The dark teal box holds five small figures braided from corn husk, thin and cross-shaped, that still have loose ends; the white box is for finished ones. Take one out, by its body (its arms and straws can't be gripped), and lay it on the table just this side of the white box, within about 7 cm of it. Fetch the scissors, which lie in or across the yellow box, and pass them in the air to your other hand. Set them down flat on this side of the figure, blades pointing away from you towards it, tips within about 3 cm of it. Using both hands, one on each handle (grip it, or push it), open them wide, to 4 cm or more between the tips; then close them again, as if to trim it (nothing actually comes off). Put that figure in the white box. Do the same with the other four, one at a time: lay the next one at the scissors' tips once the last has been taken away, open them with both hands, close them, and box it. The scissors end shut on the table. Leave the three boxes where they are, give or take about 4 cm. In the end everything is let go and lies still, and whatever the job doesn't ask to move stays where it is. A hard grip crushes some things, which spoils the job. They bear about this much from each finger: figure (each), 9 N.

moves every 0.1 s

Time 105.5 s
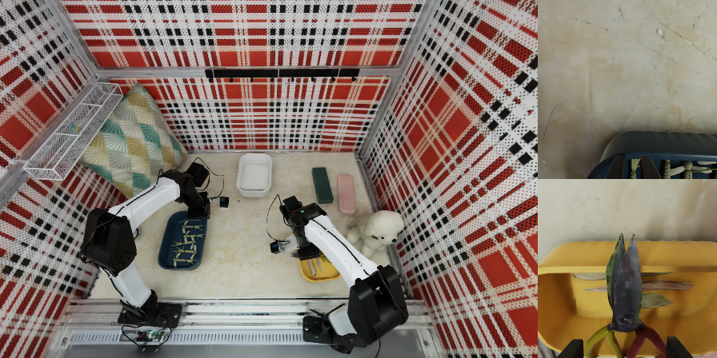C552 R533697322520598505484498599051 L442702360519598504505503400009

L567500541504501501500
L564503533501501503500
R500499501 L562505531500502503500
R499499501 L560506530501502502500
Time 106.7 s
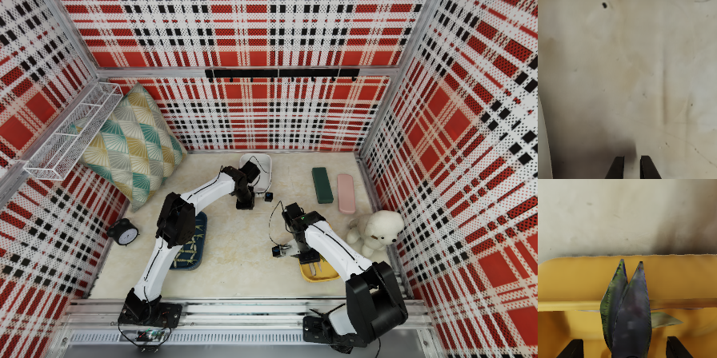C552 R535707322519598506485497599051 L479721378519598506496507400009

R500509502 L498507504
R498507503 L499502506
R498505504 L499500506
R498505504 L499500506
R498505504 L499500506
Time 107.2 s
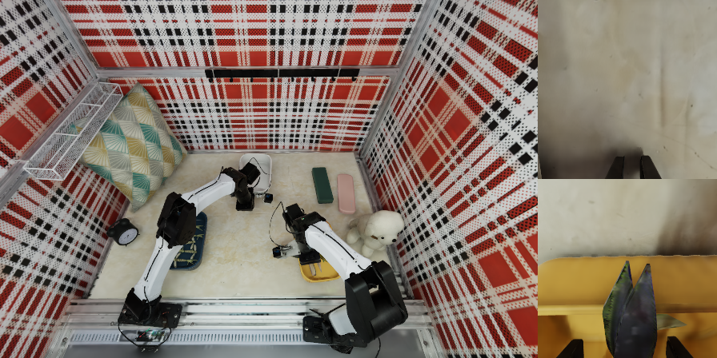C552 R535708322520598505485498599051 L479722378518598506496507400009

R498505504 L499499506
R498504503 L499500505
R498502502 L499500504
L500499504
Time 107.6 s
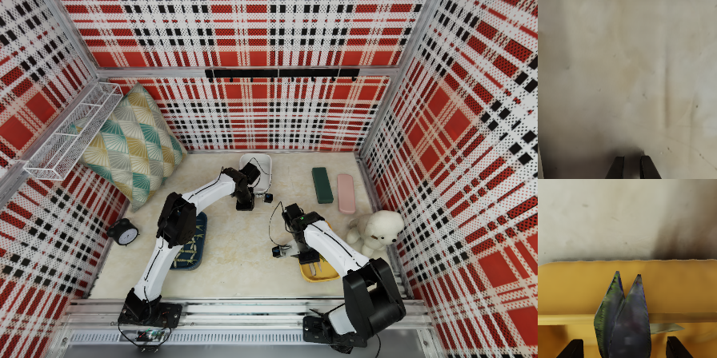C552 R535709323520598505485498599051 L479722379518598507496508400009

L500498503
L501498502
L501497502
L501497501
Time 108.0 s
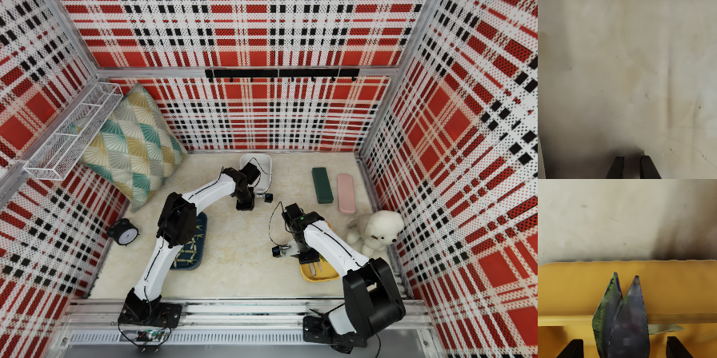C552 R535709323520598505485498599051 L479722379518598507496508400009

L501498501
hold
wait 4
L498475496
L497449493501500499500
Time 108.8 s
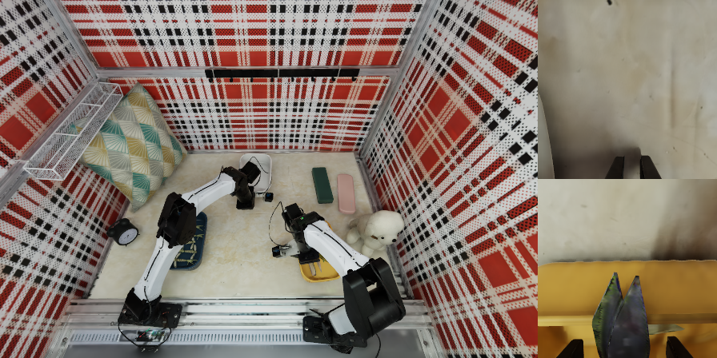C552 R535709323520598505485498599051 L480720380519598508496509400009

L485437489504499496500
L472434484506498494500
L453441475506498494520
L441451476506497494520
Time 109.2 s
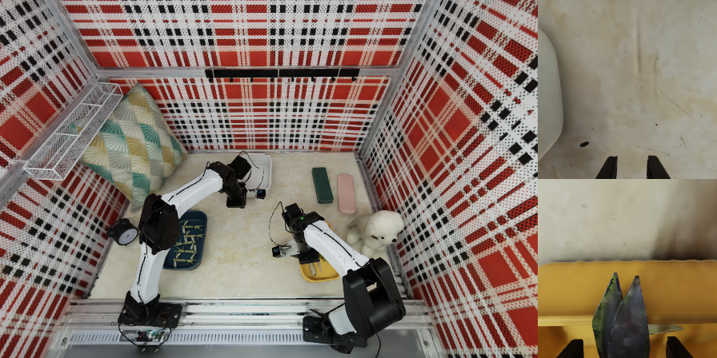C552 R535709323520598505485498599051 L469705373520598510497511401023

L433468472503497496511
L431479467500498498500
L431483459497499499500
L431483453495499499500
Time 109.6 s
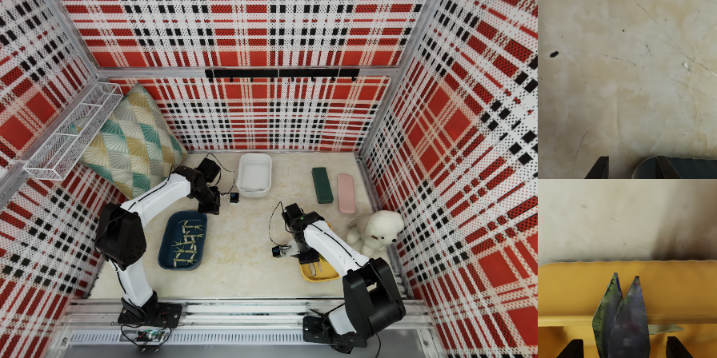C552 R535709323519598505485498599051 L445700363518598509503508400028

L432480453496500499500
L433480452496500499500
L436492459497500498500
L438505465498499498500
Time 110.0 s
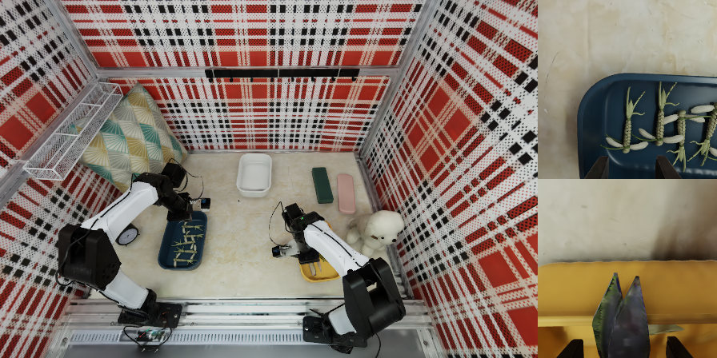C552 R534709323519598505485498599051 L421696353517598508508506401028

L452528480500498498500
L466544494502497498500
L487541495500498498500
L499533491497498497500
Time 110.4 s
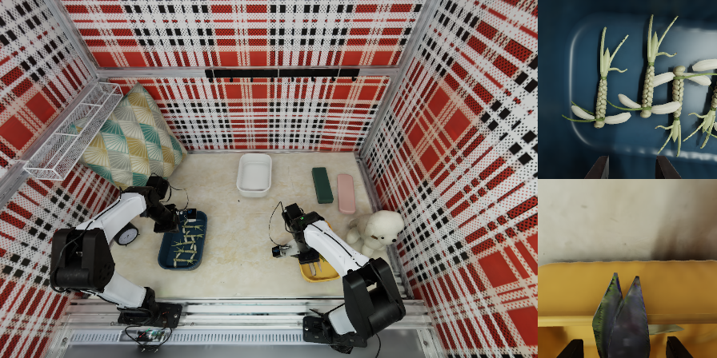C552 R534709323519598505485498599051 L409709348516599504513502401028

L504518493497499497500
L504509494498499497500
L504503496
L503502495
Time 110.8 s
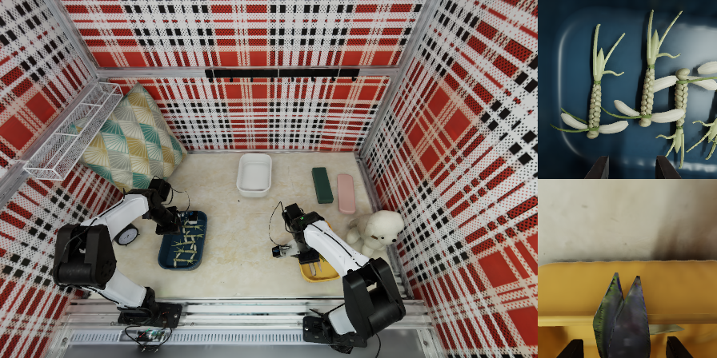C552 R535709323519598505485498599051 L410712348517599503513501401028

L503502494
L503502493
L503501494
L502500496
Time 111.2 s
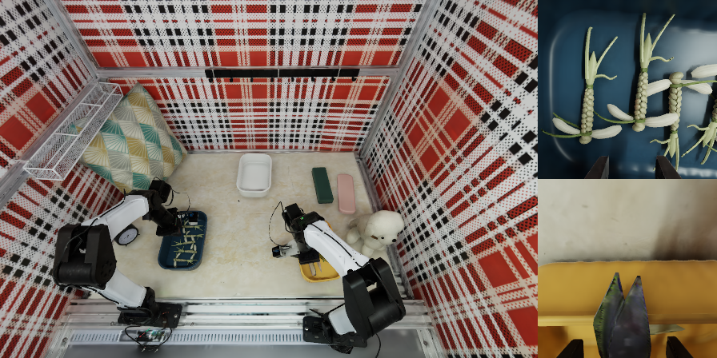C552 R535709323519598505485498599051 L410712347518598502512500401028

L501498498
L500498499
L499498499
L499497500
L499497500
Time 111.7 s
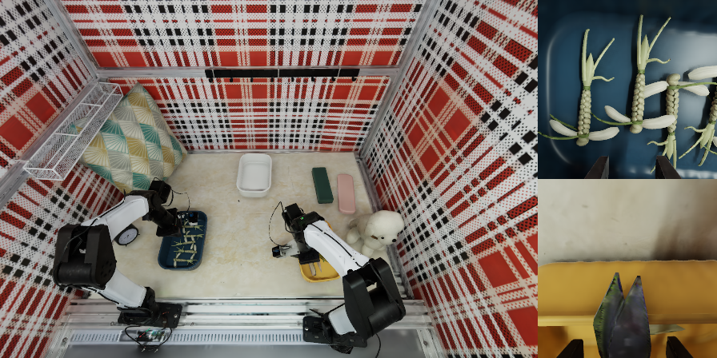C552 R535709323519598505485498599051 L411713346519598502513499401028

L499498500
hold
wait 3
L504491497500503501500
L509482495500506501500
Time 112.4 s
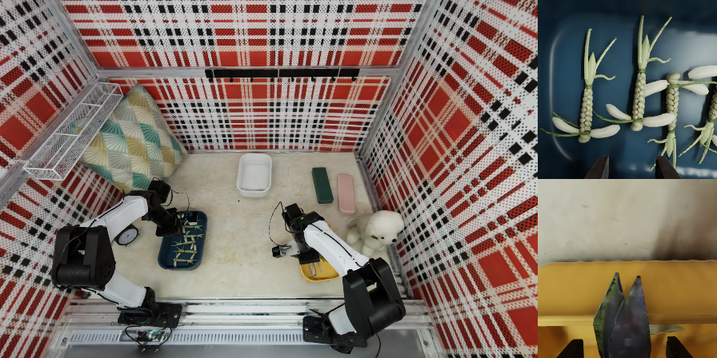C552 R535709323519598505485498599051 L411711346519598502513500401028

L511486499501509501500
L512493506503512501500
L509505505501509501500
L508512501499506501500
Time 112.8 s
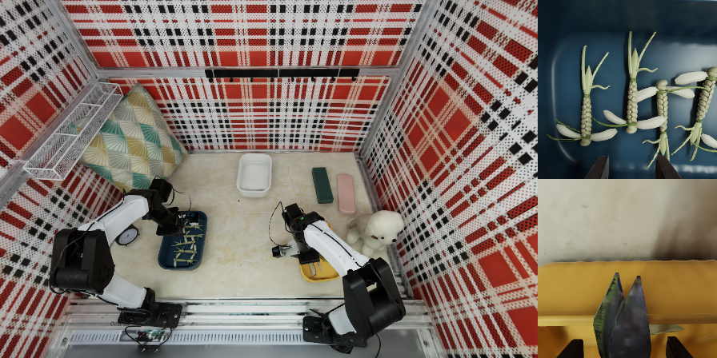C552 R535709323519598505485498599051 L413709346519598502508501400028

L505512502499504501500
L504512501499504501500
L503509502499503501500
L503507502499503501500
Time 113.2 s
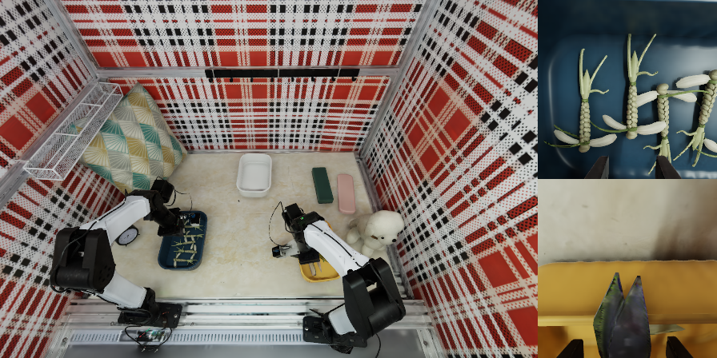C552 R535709323519598505485498599051 L414710346519598502507501400028

L503507501499503501500
L503507501499503501500
L502506501499503501500
L500504501
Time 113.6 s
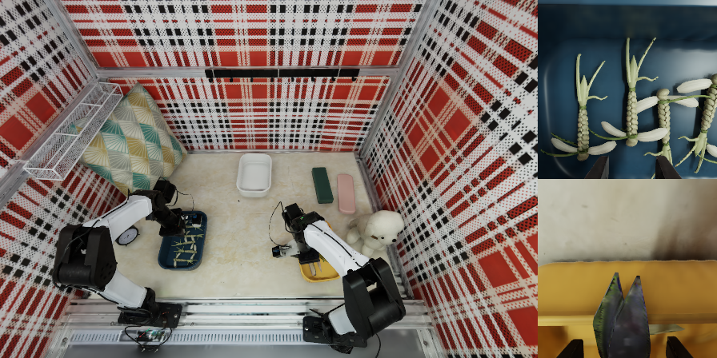C552 R535709323519598505485498599051 L414712346519598501505500400028

hold
hold
hold
hold
